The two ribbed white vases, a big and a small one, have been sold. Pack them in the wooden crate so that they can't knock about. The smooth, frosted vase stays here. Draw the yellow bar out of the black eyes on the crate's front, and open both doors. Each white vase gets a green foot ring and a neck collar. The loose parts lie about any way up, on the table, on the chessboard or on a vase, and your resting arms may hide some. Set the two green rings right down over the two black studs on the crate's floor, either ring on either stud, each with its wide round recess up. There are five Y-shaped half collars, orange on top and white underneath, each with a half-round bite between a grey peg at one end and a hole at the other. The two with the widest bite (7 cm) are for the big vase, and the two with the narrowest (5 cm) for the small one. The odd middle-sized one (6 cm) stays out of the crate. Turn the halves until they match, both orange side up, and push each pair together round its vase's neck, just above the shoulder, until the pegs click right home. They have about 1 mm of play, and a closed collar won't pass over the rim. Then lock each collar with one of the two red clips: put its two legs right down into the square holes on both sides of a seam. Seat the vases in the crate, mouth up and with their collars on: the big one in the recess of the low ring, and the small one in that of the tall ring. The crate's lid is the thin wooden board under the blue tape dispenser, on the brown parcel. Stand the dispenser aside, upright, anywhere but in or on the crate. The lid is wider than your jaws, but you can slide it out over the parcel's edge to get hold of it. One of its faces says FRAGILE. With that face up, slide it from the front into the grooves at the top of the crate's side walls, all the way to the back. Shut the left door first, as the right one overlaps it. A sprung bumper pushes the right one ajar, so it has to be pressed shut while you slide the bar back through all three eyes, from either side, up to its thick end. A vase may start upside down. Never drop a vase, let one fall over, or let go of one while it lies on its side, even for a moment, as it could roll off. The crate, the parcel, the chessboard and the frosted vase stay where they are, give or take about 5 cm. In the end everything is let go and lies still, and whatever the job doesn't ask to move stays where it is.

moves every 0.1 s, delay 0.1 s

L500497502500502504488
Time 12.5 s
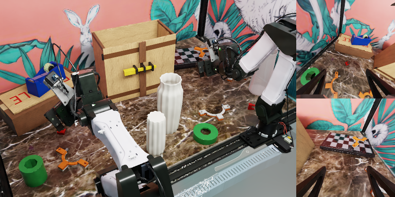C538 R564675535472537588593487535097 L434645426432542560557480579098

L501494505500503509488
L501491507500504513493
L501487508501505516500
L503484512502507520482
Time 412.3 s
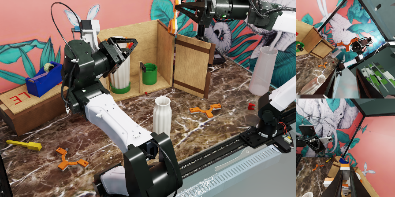C538 R519581458401489495500456590018 L490598432572493570541424450049

R493476490508500527490 L512496506501499501500
R497477488507500527490 L513497507
R500475493505501523490 L508496505
R503477498504502519490 L505495505
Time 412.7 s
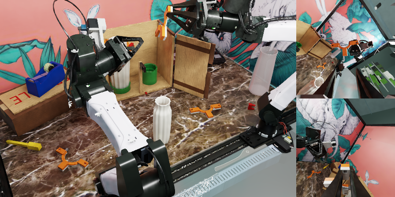C538 R514584452403476489502451587018 L494599434572494569541424450049

R504479502503502516490 L504494503
R503485502502502513490 L506492502502500501500
R501491501501501511490 L506491501
R500494501501501509490 L506490501
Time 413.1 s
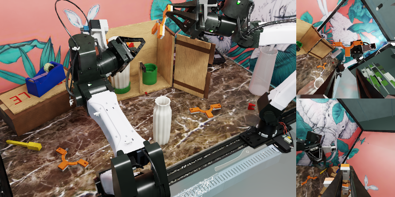C538 R513583451406468488506450586018 L495600436571494570541423452049

R500495500501501509490 L506490501503501501500
R500493500501501509490 L506490501503501501500
R502490500501501509490 L505490500503501501500
R502488501501501508490 L504490499503500501500
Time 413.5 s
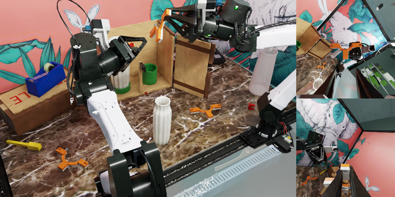C538 R512585451406467487506449586018 L496600437572495570540422452049

R503487502501501508490 L503489497504500502500
R503488502501501507490 L503489497504501502500
R503489502501501507490 L504489496504501502500
R502490503501502506490 L504488496504501502500
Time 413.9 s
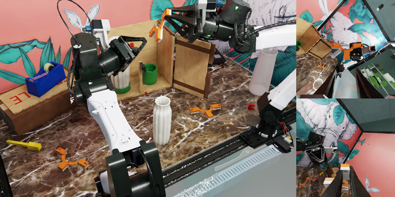C538 R513584450407466486506449586018 L496600437571495570541422453049

R502489503501502506490 L504488496504501502500
R502490503501502506490 L504488496504501502500
R502490503501502506490 L503488497504501502500
R502490503500502506490 L503489497504501501500
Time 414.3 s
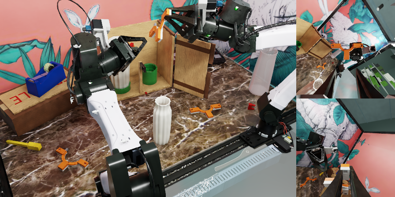C538 R513584450407466486506449586018 L496600437571495570541422453049

R502490503500502506490 L504489497504501501500
R502490503500502506490 L504489496504501501500
R502490503500502506490 L503489497504501501500
R502490503500502506490 L504489496504501501500
R502491503500502505490 L504489496504501501500
R502493503500502504490 L504489496504501501500
R502495503500501503490 L504489496504501502500
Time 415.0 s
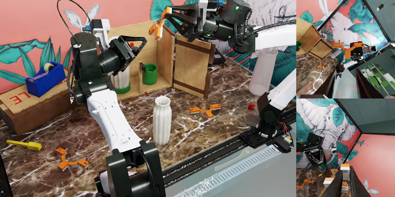C538 R513583451408463487508449586018 L495600437571495570541422453049

R501496502 L504489496504501501500
R500497502 L503489496504501501500
R500498502 L503490496503501501500
R500499502 L503490496503501501500
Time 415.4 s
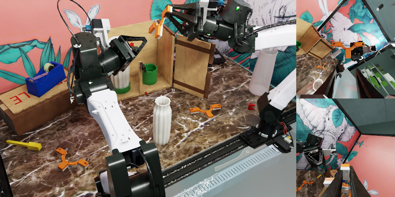C538 R513582451409462487509449586018 L496600437571495570541422453049

R501498502 L503490497503501501500
R501498502 L503490496503501502500
R500498502 L503490496503501502500
R500498502 L503491497503501501500
R501498502 L503493497503501501500
R501498502 L503494497503501501500
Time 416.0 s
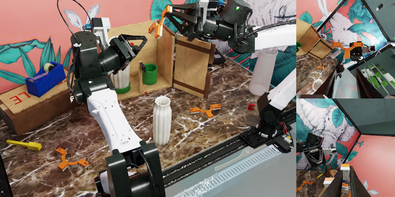C538 R513582451409462487509449586018 L496599437571494570541423452049

R501498502 L503494497
R501498502 L503494497503501501500
R501498502 L503494497
R501498502 L503494497
R500499502 L502494497
L502495498
L501497499
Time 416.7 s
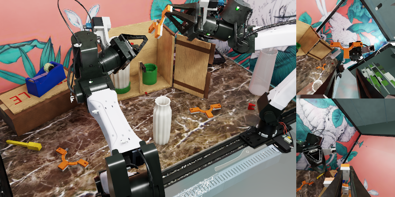C538 R513582451409461487509449585018 L496598437571494570541424451049

L501497499
L501497499
L500498499
L500498499
L500498499
L500498499
L500498499
L503497507501498500500
L505496515501496500500
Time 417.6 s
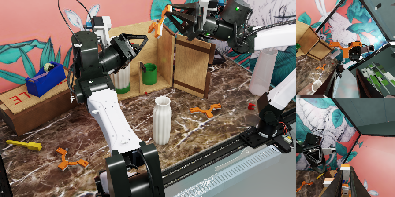C538 R513582451409461487510449585018 L496598437572493569541424450049

L511497520501496500500
L512500524500496500500
L511503523499496500500
L508503522499496500500
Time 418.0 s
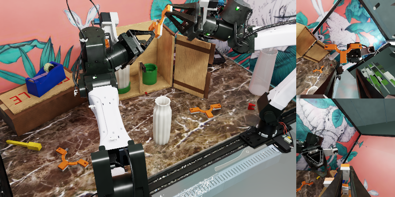C538 R513582451409461487510449586018 L502597440573492568540424448049

L507500519500496500500
L508497516501497501500
L505496511502498501500
L503494508503498502500
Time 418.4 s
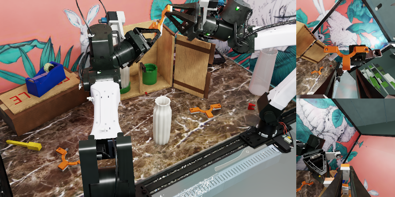C538 R513582451409461487510449586018 L505598445572492569539423450049

L501495507503498501500
L503494506504499501500
L504493506504499501500
L504494506504499501500
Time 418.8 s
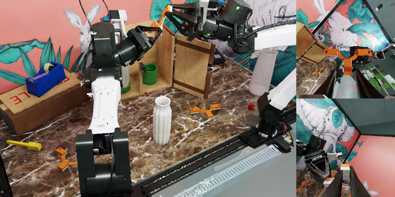C538 R513582451409461487509449586018 L506598448571492570540423451049

L505494505504499502500
L503497505502499502500
L501501504500499502500
L499504504498499501500
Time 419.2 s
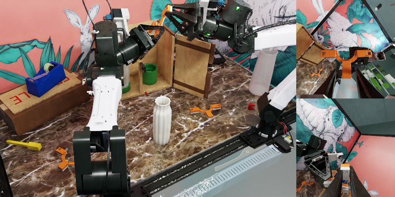C538 R513582451409461487509449586018 L508597449572492569540423450049

L500505503
L500505503
L500504503
L500504503
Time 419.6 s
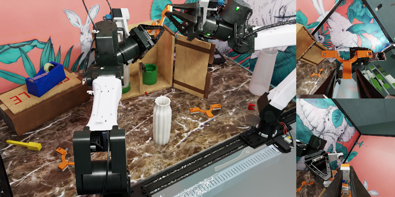C538 R513582451409461487510449586018 L508597449571492570540423450049

L500504503
L500504503
L500504503
L500504503
L500503502
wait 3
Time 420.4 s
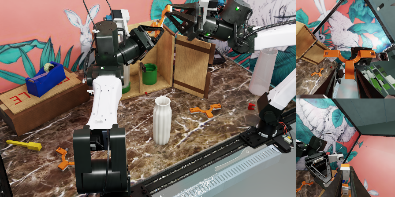C538 R513582451409461487510449586018 L508598450571494570541422452049

hold
hold
hold
hold
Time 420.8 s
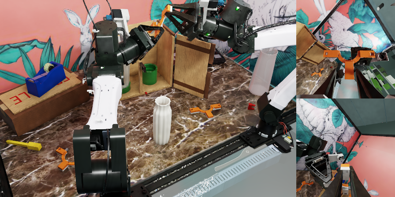C538 R513582451409461487510449586018 L508598449571494570541423451049

hold
L500500500500500500461
L500500500500500500461
L500500500500500500479
R502498499 L499501501500500500490
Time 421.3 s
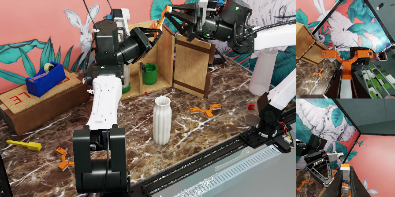C538 R513582451409462488510449586018 L508598449571493570541423451020

R502498499 L499501501500500500490
R502498498 L499501501500500500490
R502498498501499501514
R502498498501499501513
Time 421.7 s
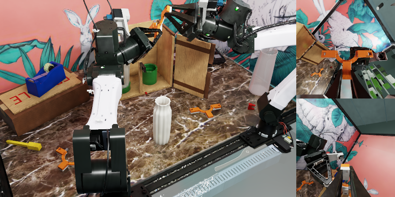C538 R513582451409462488510449586018 L508598449571493570541423451020

R512497500500499501510
R522497501499499502500
R529503502499499501500
R530507502499498500500
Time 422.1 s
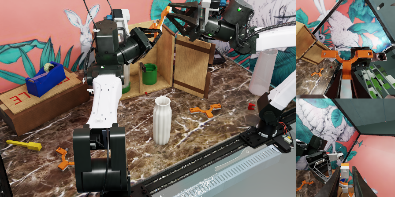C538 R516582452409460488511450586030 L508598450571494570541423451020

R523512501498498498500
R515514500498497496500
R510514500499498496500
R509513501499498496500
